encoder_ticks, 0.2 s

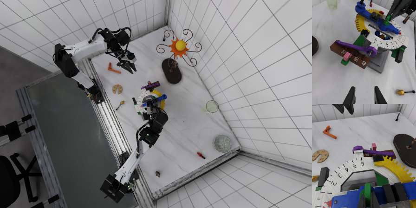R joints 28 90 66 -15 -40 -28, 325 -8 199, 21 85 -49, 97 -24 0, 8. L joints 13 93 77 -71 60 70, 323 227 208, 21 -83 -51, -90 -37 24, 25. Camera 297 -149 976, 8 16 -98, 89 -45 0
2371,3073,2802,1880,1591,1724,8,2193,3111,2926,1240,2725,2850,25

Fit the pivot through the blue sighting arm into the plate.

2371,3073,2802,1880,1591,1724,0,2193,3111,2926,1240,2725,2850,24
